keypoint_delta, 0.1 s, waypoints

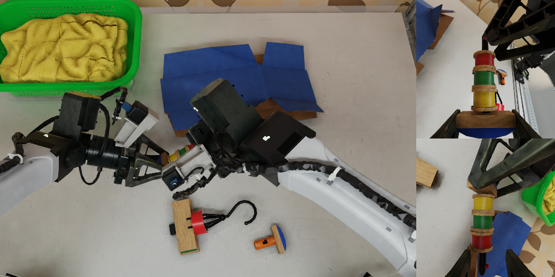R -20 660 273, -42 84 34, -53 -53 66, 41. L -93 702 249, 94 34 -7, 16 -59 -79, 57. Camera 834, -1 92 40, 100 1 0

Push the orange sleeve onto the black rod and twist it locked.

R532485476506505496497498506 L501498499494524533506476468
